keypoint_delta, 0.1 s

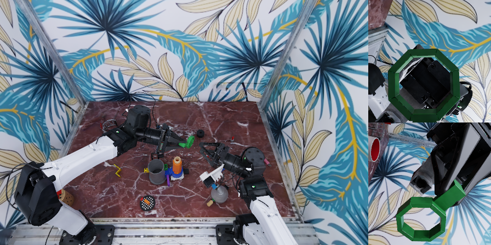R 77 603 353, -85 3 52, -13 -98 -15, 63. L 3 588 366, 96 26 -9, 27 -82 51, 15. Camera 883, 1 78 62, 100 -1 0

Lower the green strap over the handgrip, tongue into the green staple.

R500500500501504501499495499 L501499501496511491505486506
